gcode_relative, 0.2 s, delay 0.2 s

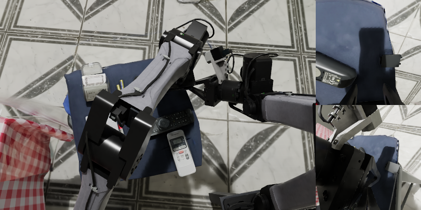R 348 -111 58, 46 77 -45, 45 -64 -63, 0. L 370 -60 22, 7 4 -100, 0 -100 -4, 42. Camera 97 31 716, 31 -5 -95, -17 -98 0

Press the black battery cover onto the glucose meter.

T1 G91 G1 X0.2 Y-0.4 Z-0.1 A0.1 B-0.1 C0.2 S0.0
T2 G91 G1 X11.7 Y-9.0 Z-1.6 A-0.6 B-0.6 C0.1 S46.0
